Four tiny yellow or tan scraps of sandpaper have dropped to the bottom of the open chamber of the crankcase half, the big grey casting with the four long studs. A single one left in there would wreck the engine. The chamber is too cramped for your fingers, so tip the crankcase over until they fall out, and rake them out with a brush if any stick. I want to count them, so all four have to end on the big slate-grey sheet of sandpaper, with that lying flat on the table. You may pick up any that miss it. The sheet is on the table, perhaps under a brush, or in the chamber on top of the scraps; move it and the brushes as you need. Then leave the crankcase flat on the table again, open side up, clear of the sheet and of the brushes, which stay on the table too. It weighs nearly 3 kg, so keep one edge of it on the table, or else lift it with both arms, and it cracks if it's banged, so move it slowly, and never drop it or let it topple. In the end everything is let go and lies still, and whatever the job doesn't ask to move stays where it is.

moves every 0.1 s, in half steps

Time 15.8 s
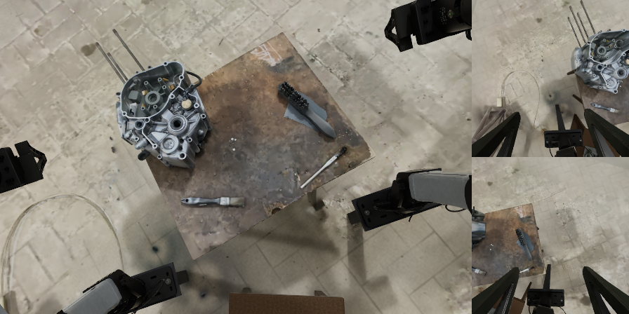C574 R565635346482587546595502532092 L385639284487590541595500530092

R482524498492494497460
R463548497485488494460
R455562496481486492479
R453566497480488491500
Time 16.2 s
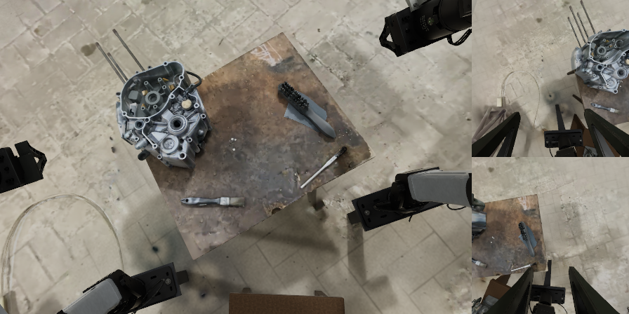C574 R560641344481591538592503539052 L385639284487590541595500530092

R455566496481488489500
R457560495482490490500
R458564493482490490500
R457564492481490489500
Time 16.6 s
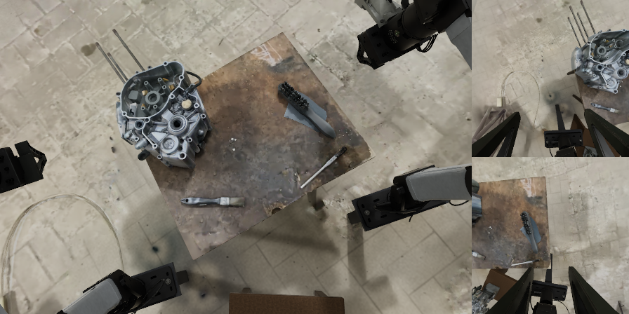C574 R551653342483596523588504548052 L385639284487590541595500530092

R457562492481492489500
R457566492482492488500
R457568492483492489500
R460564492483492489500
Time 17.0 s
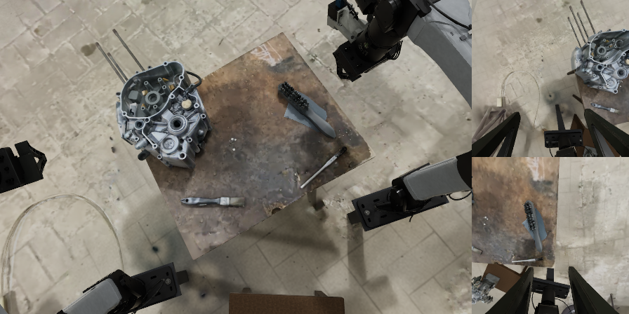C574 R544665340488599511584505554052 L385639284487590541595500530092

R459566489483492489500
R456568487486492488500
R459564486488492489500
R458566483491492489500
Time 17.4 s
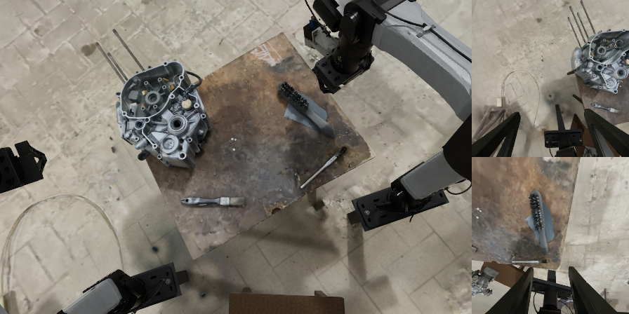C574 R536676338493600501581505559052 L385639284487590541595500530092

R459564486493492488500
R461562486496492488500
R477544491497496491500
R489538495500498493500
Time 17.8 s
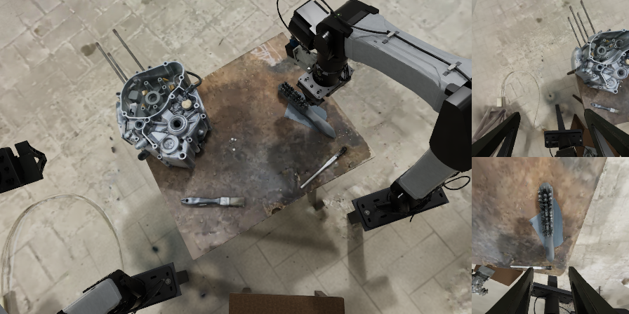C574 R530684335497600498577504563052 L385639284487590541595500530092

R494536498
R493538495
R495536494499500494500
R495530497
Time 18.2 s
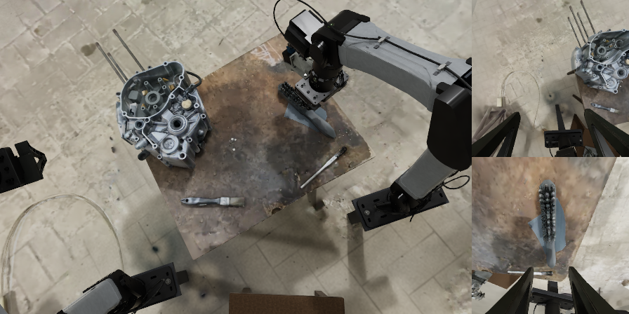C574 R529689335498600498577503564052 L385639284487590541595500530092

R496526499
R496524499501500496500
R497522498
R497522498
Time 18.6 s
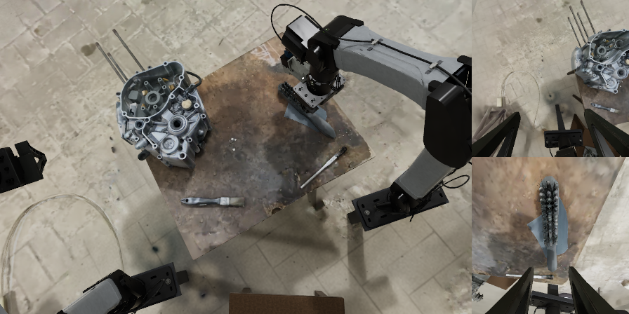C574 R529693334499600497577503564052 L385639284487590541595500530092

R498520499
R497514501
R500510500
R499508502
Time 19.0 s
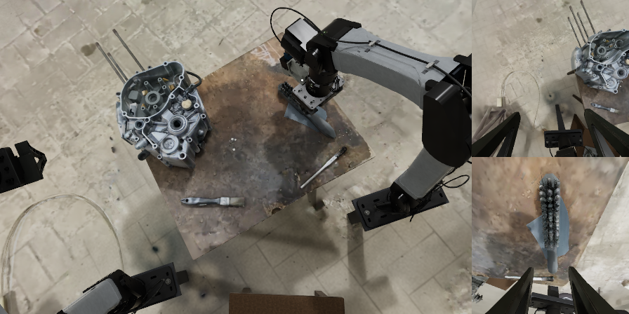C574 R528694334499600497577502564052 L385639284487590541595500530092

R499506502
R499506502
R499506502
R500506500
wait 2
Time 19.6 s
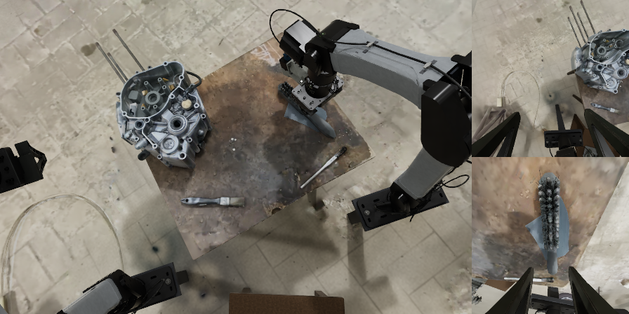C574 R528695334500600498577501564052 L385639284487590541595500530092

hold
hold
R499514502500498500500
R498530503
R499542502499496497500
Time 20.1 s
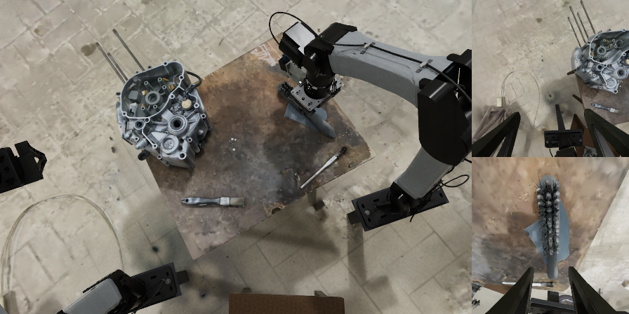C574 R528698335500600499577501564052 L385639284487590541595500530092

R502542501
R502528501
R502522501
R502520501
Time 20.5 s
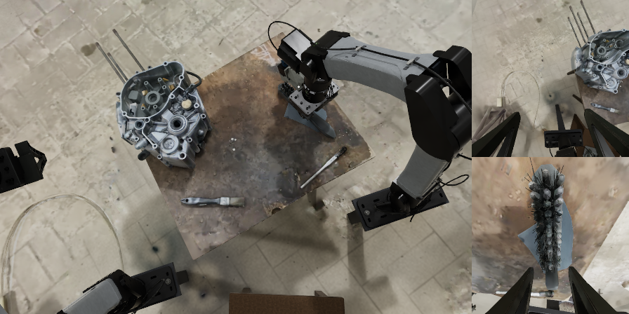C574 R528703335501600499577500564052 L385639284487590541595500530092

R503520499
R504514498
R501512498
R500512500
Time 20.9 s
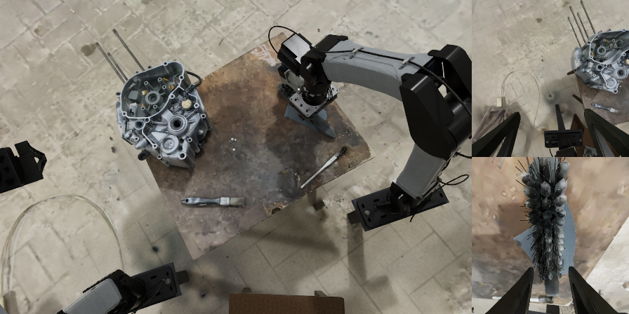C574 R528706335501600499577500564052 L385639284487590541595500530092

R500516500
R501518498
R501512498
R503506499
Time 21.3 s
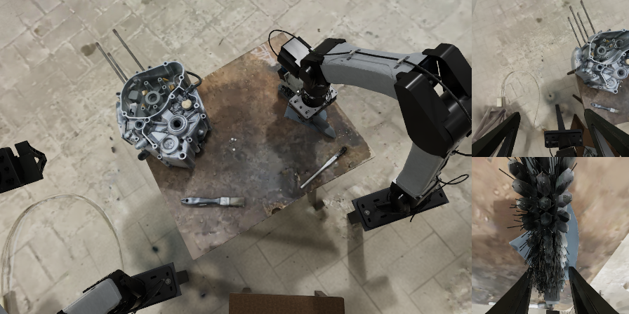C574 R528709335501600498577500564052 L385639284487590541595500530092

hold
hold
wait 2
R500500500500496500460
R500500500500498500460
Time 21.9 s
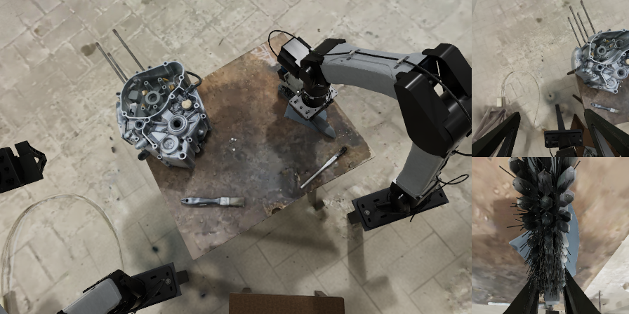C574 R528709335501600498576500565031 L385639284487590541595500530092

R500500500500498500470
R500500500500498500474
R500500500500500500474
R500500500500500500474
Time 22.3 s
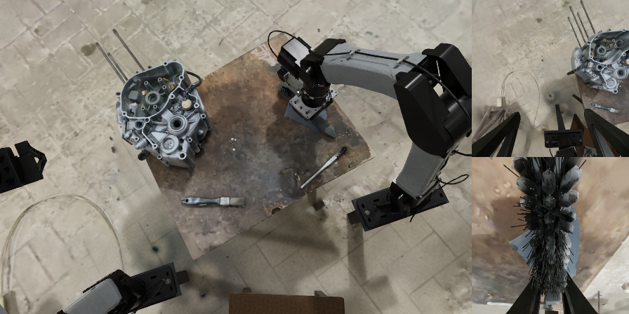C574 R528709335501600498576500565027 L385639284487590541595500530092

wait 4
R500478500
R500456500
R497428505
R492404512504500505490
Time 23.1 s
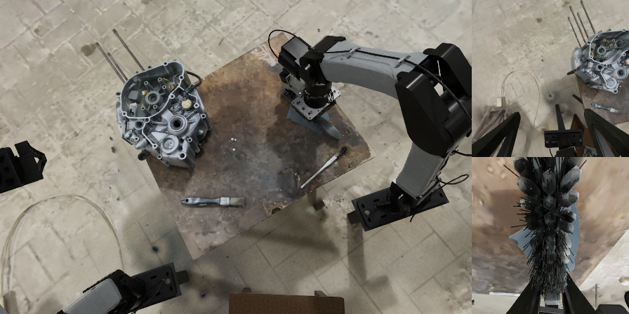C574 R530707332505600494576500565027 L385639284487590541595500530092

R481414524512500511490
R476432527515500513490
R483452522512500511490
R486460517509500508490
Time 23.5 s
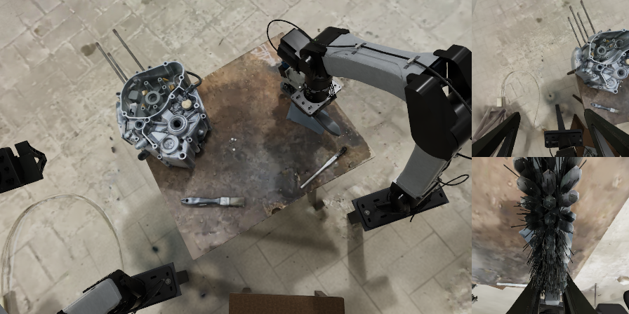C574 R529701333504600494575500566027 L385639284487590541595500530092

R486462517510500510490
R486462517510500510490
R488466514509500508490
R493476510505500506490
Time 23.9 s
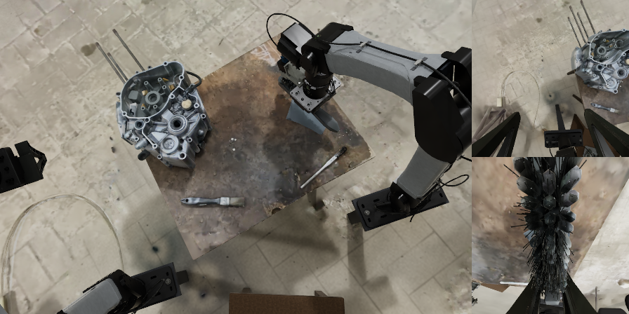C574 R528697335501600498575500566027 L385639284487590541595500530092

R498490503
hold
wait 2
R482498519498486499490
R464496538498470499490
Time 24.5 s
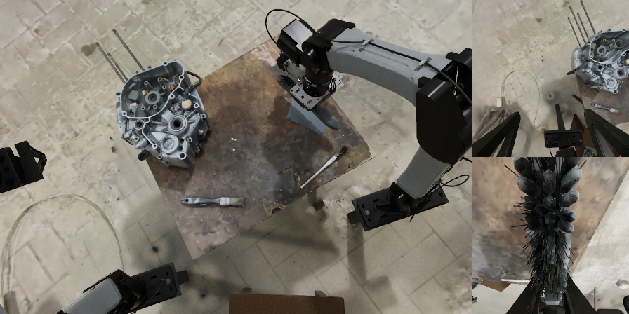C574 R526694337500600499573500568027 L385639284487590541595500530092

R448502554498458499490
R451518554495450494490
R456528547493448493490
R455528549495446494490
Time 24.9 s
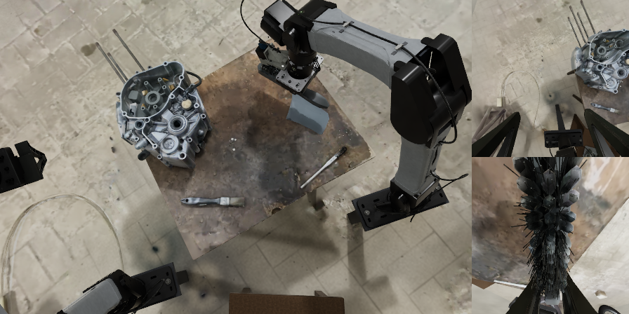C574 R519693346500600500559500581027 L385639284487590541595500530092

R454530546495444494490
R455534544495444494490
R455538542495444494490
R454540539495444494490
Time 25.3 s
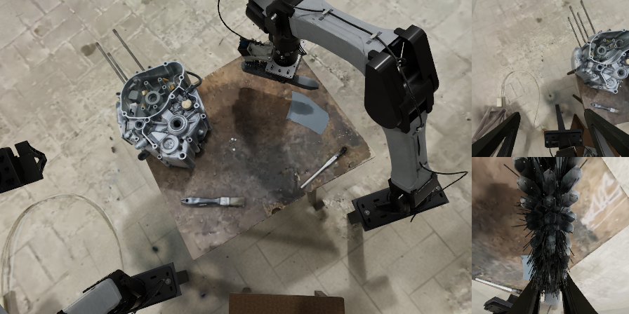C574 R510694355500600500533500595027 L385639284487590541595500530092

R455540537496442495490
R456540536495442497490
R459542535495442497490
R459546535495444497490
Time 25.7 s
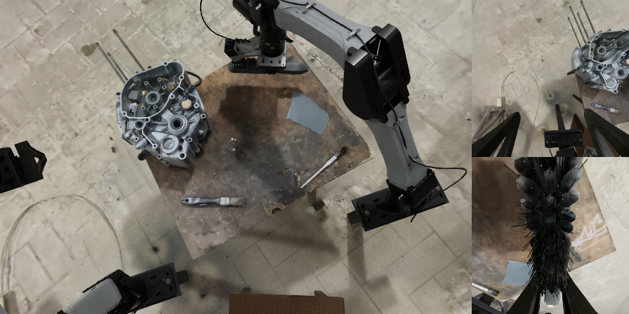C574 R503695362499600501506499600027 L385639284487590541595500530092

R471560521495458497490
R483570508495470497490
R492570497495482494490
R497570493493488493490
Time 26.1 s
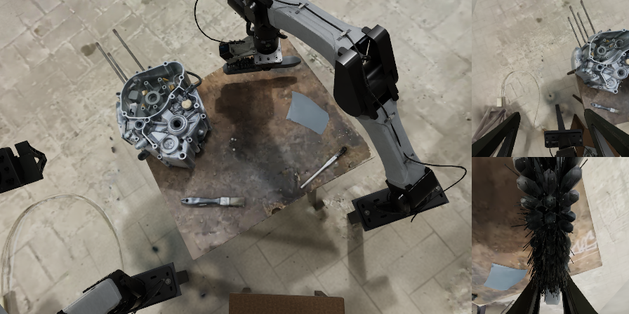C574 R500697366497600503491497600027 L385639284487590541595500530092

R502574487490492490490
R506578485490494490490
R506578485490494490490
R507576483490494490490
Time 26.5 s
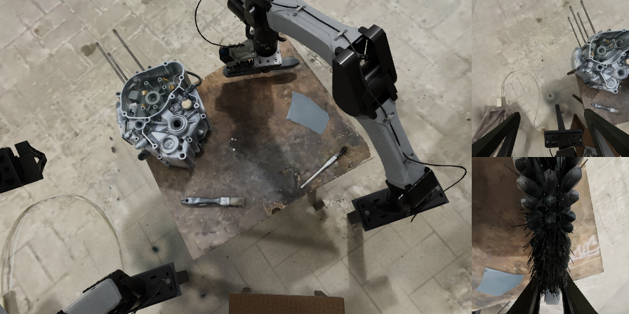C574 R499701366497600503489497599027 L385639284487590541595500530092

R506572485490496490490
R507570483488496489490
R507564483490498490490
R506560485490498490490
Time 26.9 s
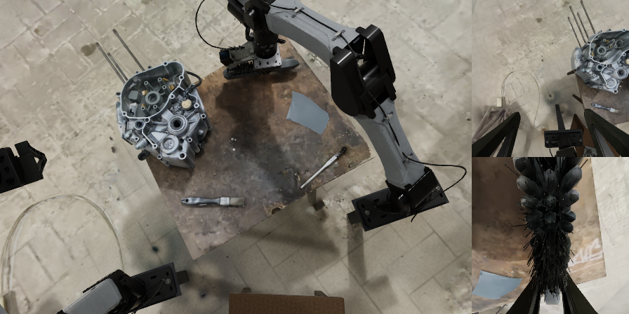C574 R499703367498600502488497599027 L385639284487590541595500530092

R506556485490498490490
R507554483490498490490
R506552485491498492490
R505542486493498493490
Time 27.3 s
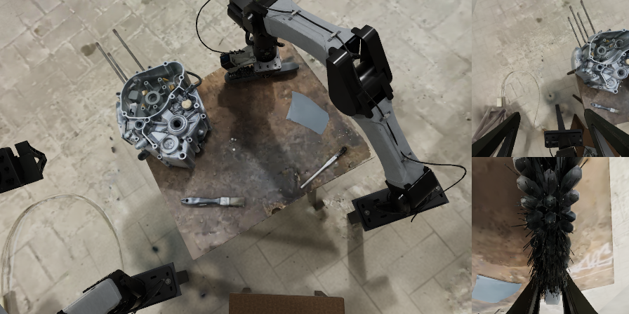C574 R500707365500600500487500599027 L385639284487590541595500530092

R504528491495500497490
R502512497
R501504498
R501504498
R501504498
R501504498
R501504498498500499519
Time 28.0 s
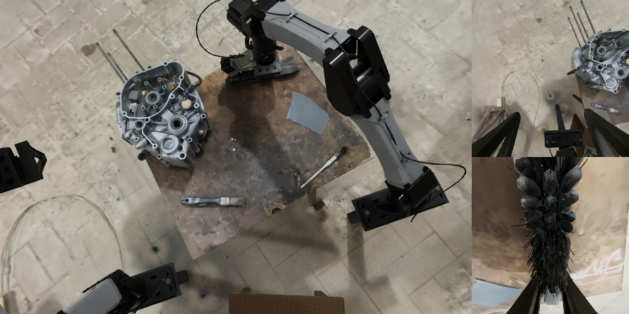C574 R500709365502600499486501599028 L385639284487590541595500530092

R501504498498500499519
R501504498497500501516
R501504498
hold
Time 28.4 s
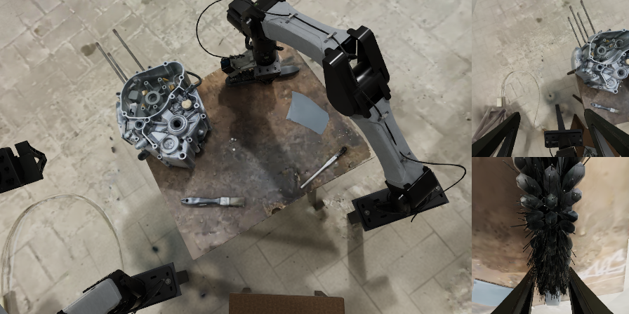C574 R500710364502600498486502599045 L385639284487590541595500530092

hold
R500454500
R500406500500502500500
R508400496506516502500
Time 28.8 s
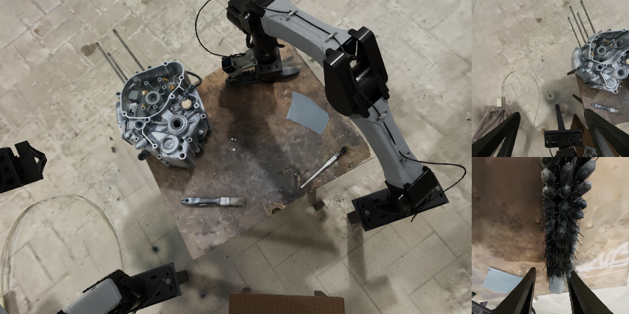C574 R501705362505600494487506599045 L385639284487590541595500530092

R517416490514532505500
R539442461512542501500
R546442447512548501500
R535440459513540502500
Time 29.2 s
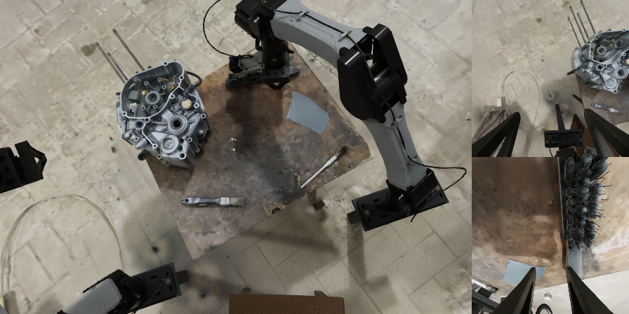C574 R508702355506600493504507600045 L385639284487590541595500530092

R532446454512538503500
R533456448512538503500
R541458436508538503500
R543450437511540505500
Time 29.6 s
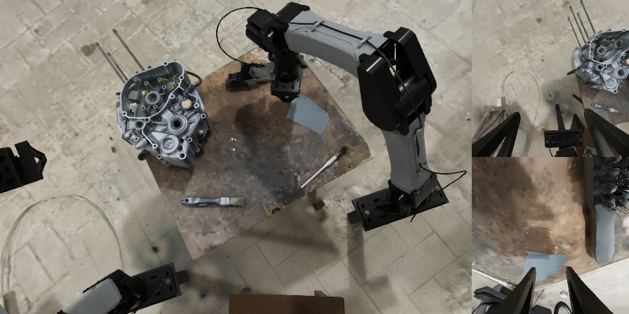C574 R515701344507599492521506598045 L385639284487590541595500530092

R542448442513538506500
R538448448512536508500
R525454464512530508500
R518474474512524508500
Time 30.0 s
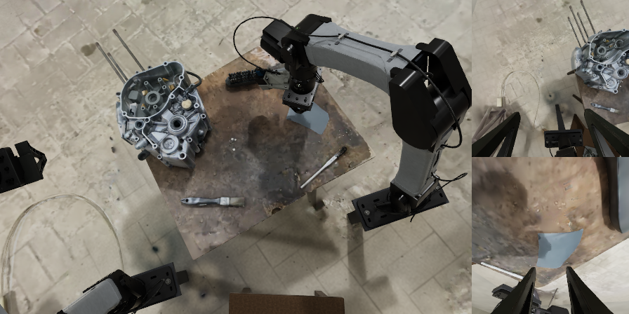C574 R522697336506600494536504593045 L385639284487590541595500530092

R514488480510520507500
R514492480508516506500
R510490485507514507500
R505484489509512508500
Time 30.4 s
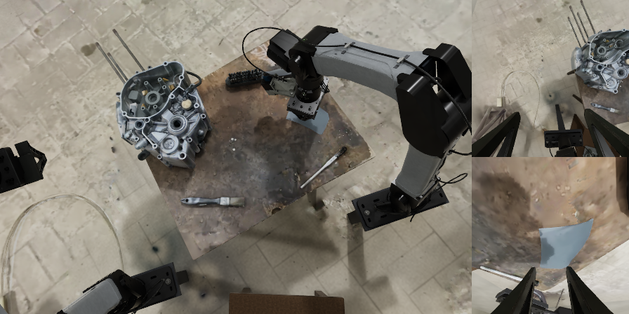C574 R525700332506600493542504591045 L385639284487590541595500530092

R503482492509510508500
R502482494509510508500
R502482494509508508500
R502482494509508508500
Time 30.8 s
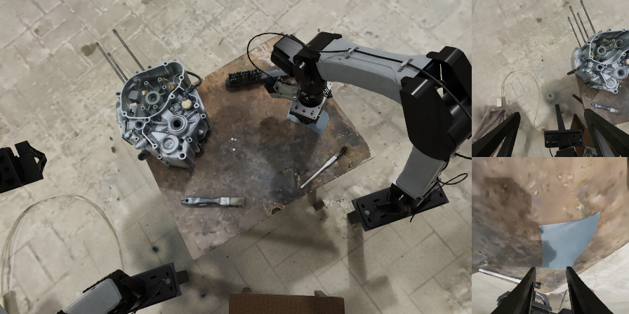C574 R526702331505600494545503589045 L385639284487590541595500530092

R499478497510508507500
R497476501510506507500
R495474504510504507500
R495474504508504506500
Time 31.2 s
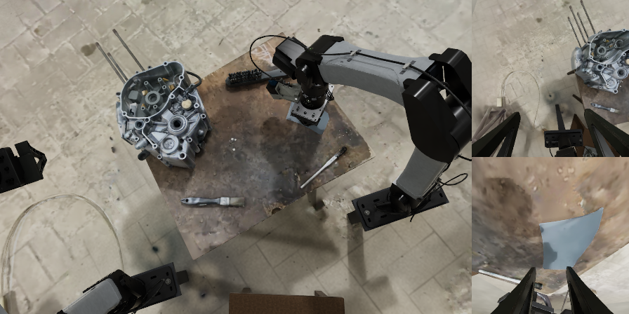C574 R527703330504600494547503588045 L385639284487590541595500530092

R494474505508502506500
R494474505508502506500
R495476504508502506500
R498484503505502503500
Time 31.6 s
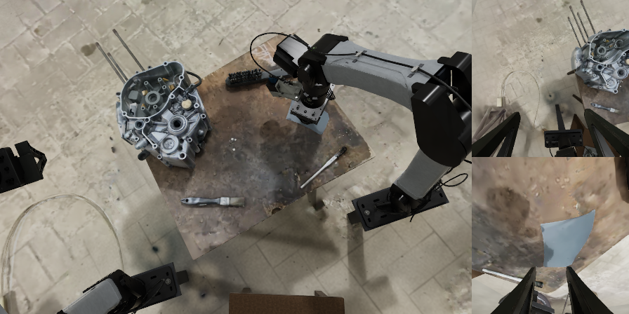C574 R526700330501600497547502588045 L385639284487590541595500530092

R499494502
hold
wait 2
R499512502
R497522501
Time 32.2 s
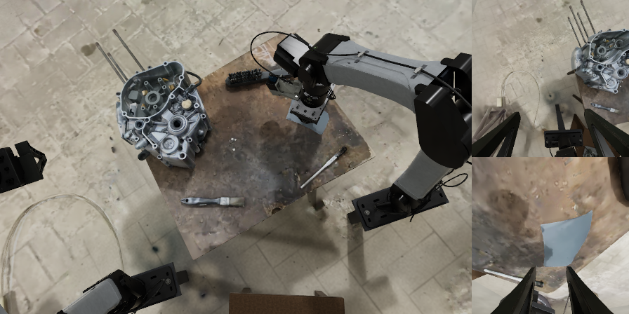C574 R526699331500600498548501588045 L385639284487590541595500530092

R498532499
R502540494
R505546493496500495500
R505546493496500495500
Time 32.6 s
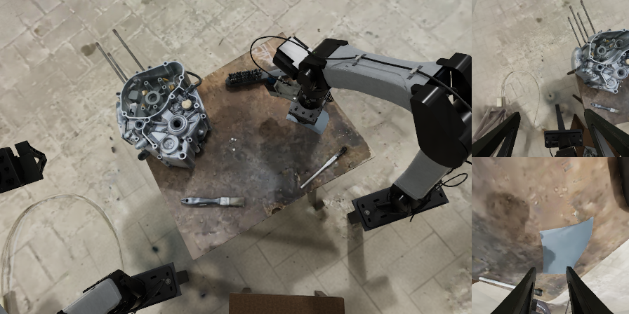C574 R525703331498600500548500588045 L385639284487590541595500530092

R506540492495500494500
R507536493495500494500
R506534495495500494500
R507536493495500494500
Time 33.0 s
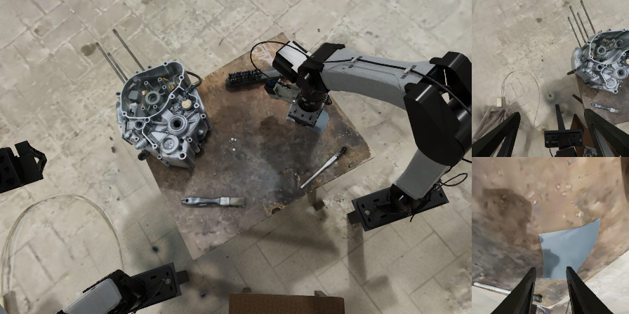C574 R525705331498600500548501588045 L385639284487590541595500530092

R507536493495500494500
R507536493495500494500
R509536494495500494500
R509532494495500494500
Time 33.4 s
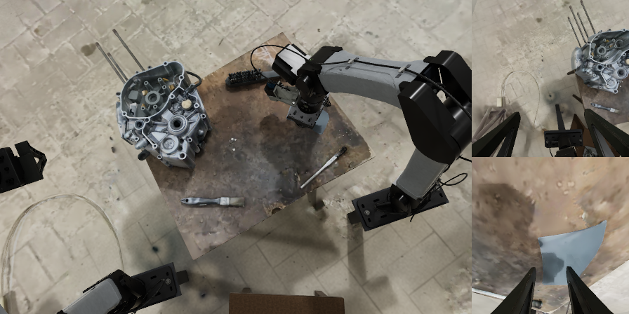C574 R525708331499600500548501588045 L385639284487590541595500530092

R509526494495500494500
R509522494496500495500
R506520495496500495500
R507520493496500495500
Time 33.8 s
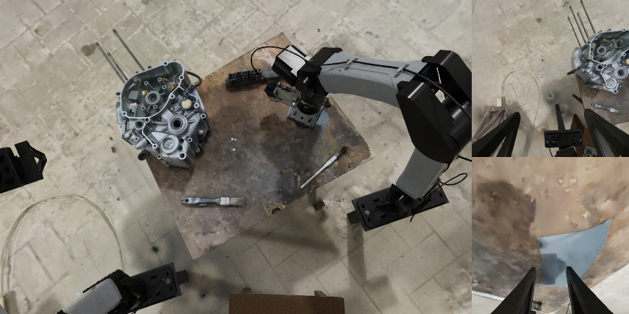C574 R525709331499600500548501588045 L385639284487590541595500530092

R506518495496500495500
R508516496
R504510498
R503506499
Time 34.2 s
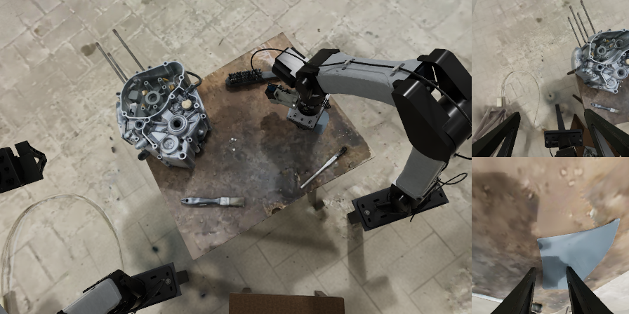C574 R525710330500600498548501588045 L385639284487590541595500530092

R503506499
R503504499
R503504499
R503504499
R503504499
R503504499
R503504499499500497460
R503504499499500497460
R502504497497500501477
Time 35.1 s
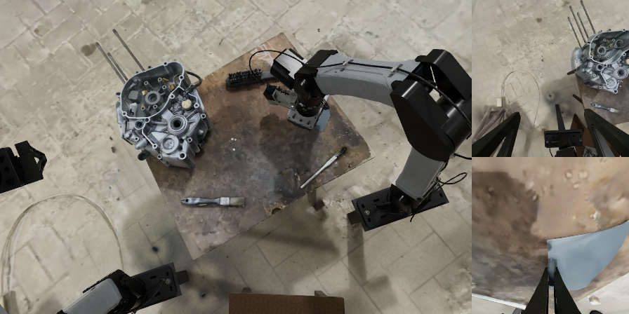C574 R525710330501600499547501588008 L385639284487590541595500530092

R506504502498502499493
R506504502498502499493
R504504501498502499493
R504502501
R504502501
R504502501
R504502501
R504482501
R504460501
R502426504
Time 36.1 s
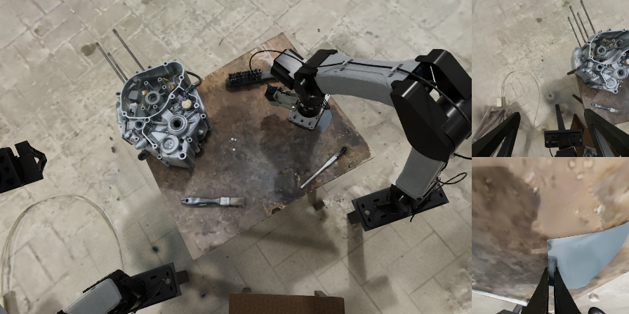C574 R527710328504600495547502588008 L385639284487590541595500530092

R495394511505502503493
R476402527513502513493
R471422531516502518493
R479446524513502513493
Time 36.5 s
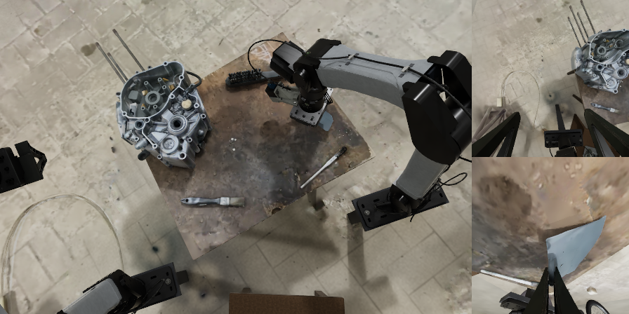C574 R527703328506600494547502588008 L385639284487590541595500530092

R483456518509502511493
R482456519511502512493
R482456519511502512493
R486460517509502511493
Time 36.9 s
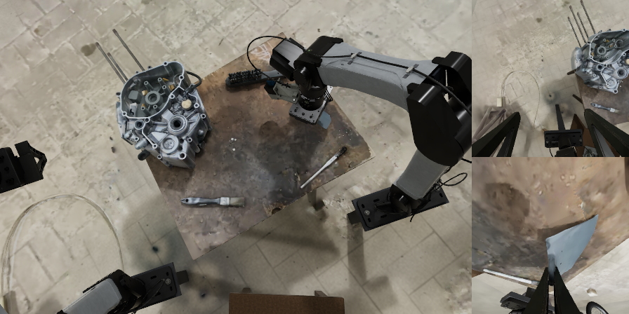C574 R526701329504600496547501588008 L385639284487590541595500530092

R490472510506502509493
R498488503
hold
hold
